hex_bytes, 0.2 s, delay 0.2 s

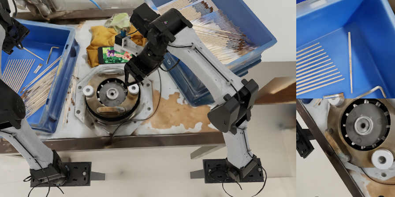R -44 663 304, -48 84 -25, 53 50 68, 60. L -478 713 472, -35 89 28, 54 -5 84, 60. Camera 877, 0 94 34, 100 0 0

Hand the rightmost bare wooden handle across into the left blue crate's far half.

8008008008008008005EE7FE8058008078017FA5E6
